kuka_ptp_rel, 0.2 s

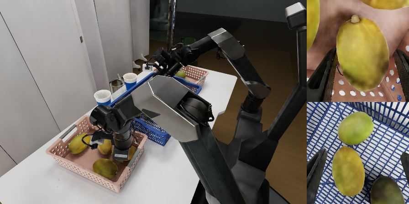R joints 35 137 -110 21 4 14, 459 10 114, 52 45 -73, 46 -86 -20, 83. L joints -4 126 -82 35 -8 -32, 398 283 34, 20 -15 -97, 44 -87 23, 68. Camera 117 553 561, 39 -68 -62, -87 -50 0

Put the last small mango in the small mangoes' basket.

R: PTP_REL {A1 0.78, A2 1.61, A3 -1.99, A4 -0.04, A5 -0.13, A6 0.85}
L: GRIP(69.3)
